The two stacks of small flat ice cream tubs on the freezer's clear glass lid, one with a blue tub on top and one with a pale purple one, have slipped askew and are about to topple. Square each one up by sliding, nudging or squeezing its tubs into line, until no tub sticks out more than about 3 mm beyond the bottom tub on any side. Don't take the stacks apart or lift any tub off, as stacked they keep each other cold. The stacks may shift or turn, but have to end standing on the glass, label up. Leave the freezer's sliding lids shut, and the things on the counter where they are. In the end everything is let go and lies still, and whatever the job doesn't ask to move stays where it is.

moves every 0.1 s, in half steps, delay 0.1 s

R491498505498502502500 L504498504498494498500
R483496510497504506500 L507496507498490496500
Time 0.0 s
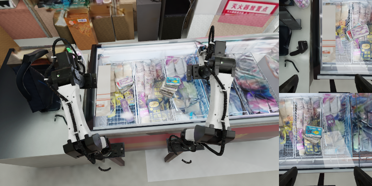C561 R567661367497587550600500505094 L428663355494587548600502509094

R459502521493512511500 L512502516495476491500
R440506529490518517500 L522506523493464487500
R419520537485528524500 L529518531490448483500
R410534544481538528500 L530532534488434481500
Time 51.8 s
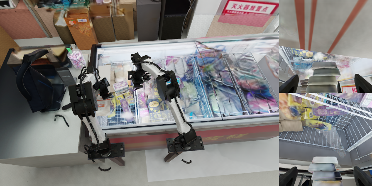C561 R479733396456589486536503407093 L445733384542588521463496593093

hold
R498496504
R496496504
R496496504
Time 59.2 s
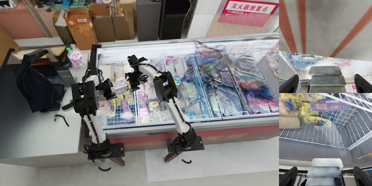C561 R473736394454587484537502407093 L451737385546586522464496593093

R490516499 L508518501
R490512503 L506516499
R492512501 L504516498
R492510501 L500516498
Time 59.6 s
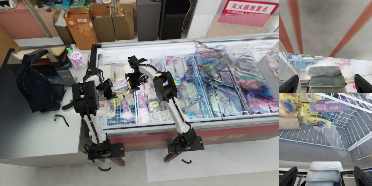C561 R473737394454587484537502407093 L452738386546586523465494593093

R492510501 L500516498
R492508501 L500516498
R492508501 L500514496
R492506501 L500508498
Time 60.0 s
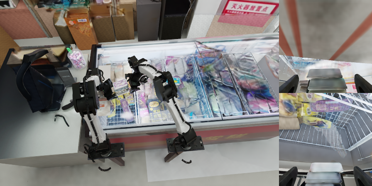C561 R473738394454587484537503407093 L452739386546586522464496593093

R494502503
R498498504
R500498504
hold
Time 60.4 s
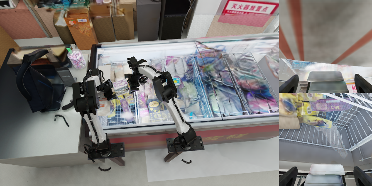C561 R472739394453587485537504407093 L452740386546586522463496593093

R502498502
hold
hold
R502496502
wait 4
R502498500500500500484 L500500500500500500485
R502498500500500500484 L500500500500500500485
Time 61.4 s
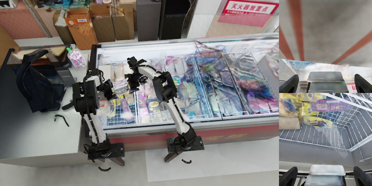C561 R472739394453587485536504407090 L452740386546586522463497593090

R502498500500500500486 L500500500500500500485
R502498500500500500494 L500500500500500500493
R502498500500500500493 L500500500500500500492
R502498500500500500495
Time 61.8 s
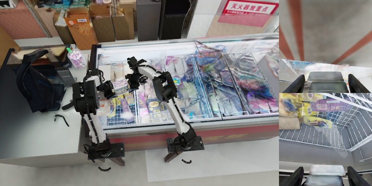C561 R472739394453587485536504407072 L452740386546586522463497593071

R502498500500500500495 L500500500500500500495
hold
R500498500500500500495 L500500500500500500495
hold
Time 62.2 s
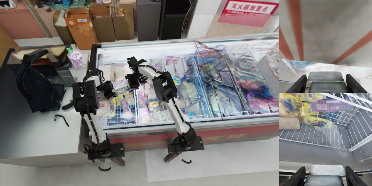C561 R472739394453587485536503407066 L452740386546586522463496593065

R500498500500500500494 L500500500500500500494
hold
R500498500502500500493 L500500500500500500493
R500500500502500500494 L500500500500500502494
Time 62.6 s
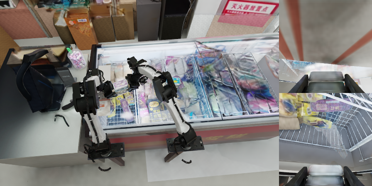C561 R472739394454587485536503407060 L452740386546586522463496593060

R500500500502500500494 L500500500500500502494
R500500502500500500495 L500500500500500502494
R500500502502500500505 L500500500500500502504
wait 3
R500500502500500500514 L500500500500500502514
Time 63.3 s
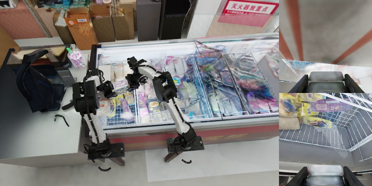C561 R472739394453587485536503407060 L452740386546586522463496593060

hold
hold
R498498500500500502493 L498500500500500500493
R498498500500500502493 L498500500500500500493
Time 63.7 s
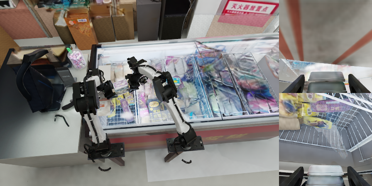C561 R472739394454587485536503407072 L452740386546586522463496593072

L498500500500500500495
hold
hold
R500498500500500500528 L498498500500500500528
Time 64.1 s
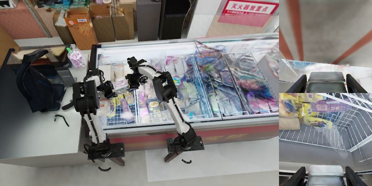C561 R472739394454587485536504407067 L452740386546586521463496593066

R500496500500500500528 L498498500500500500528
R506494501500500500515 L492494497500500500515
R510490503 L488492497
R518486504 L481486492
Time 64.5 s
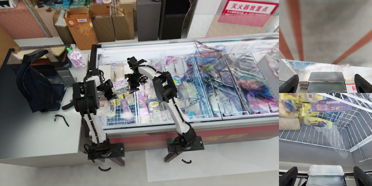C561 R472739394454587486536504407093 L452740386546586521463496593093

R525482507 L475480487
R533476508 L469470486500502502500
R540474507498500496500 L469462486
R536458500499500494500 L475438491503504506500
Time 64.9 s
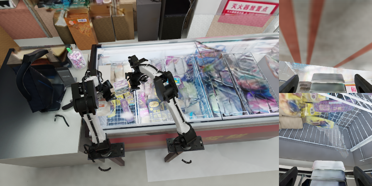C561 R474736396453587488536506407093 L449740384546587520462499592093

R533442496501498492500 L476418495505504509500
R527420493507498489500 L478390497505504513500
R525404497514500487500 L480376496504504517500
R523392495520502480500 L485372490497502524500
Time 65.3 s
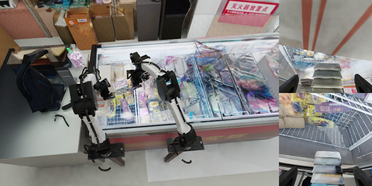C561 R477729396454588490536508407093 L446732383543588519462499593093

R519390492527504475500 L492372481491502529500
R515408490528506471500 L497386477486500531500
R512426483526506471500 L501400474484500530500
R512460487515506476500 L497434470487498523500
